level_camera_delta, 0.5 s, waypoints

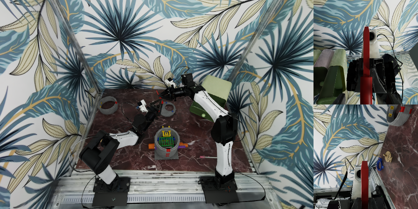R 36 604 535, -97 24 -7, 22 96 19, 7. L 34 613 487, 57 -20 80, -14 -98 -15, 47. Camera 890, 1 79 61, 100 -2 0

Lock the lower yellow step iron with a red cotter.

R500500500500500500493 L500500501500500500458
